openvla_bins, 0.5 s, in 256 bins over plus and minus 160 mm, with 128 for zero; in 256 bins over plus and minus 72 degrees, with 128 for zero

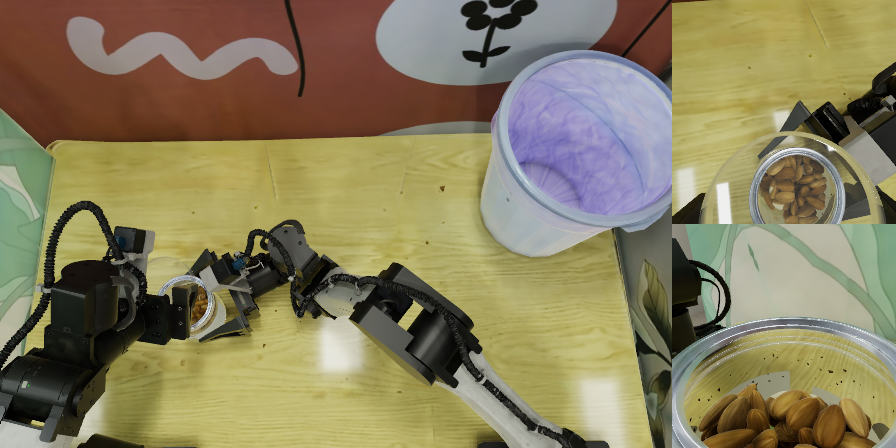R -221 134 921, -88 44 -16, -47 -83 31, 94. L -239 86 810, 21 -32 92, 98 11 -18, 88. Camera 981, 0 -32 -95

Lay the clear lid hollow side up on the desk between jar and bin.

174 103 134 128 141 133 255 148 54 120 101 173 88 128
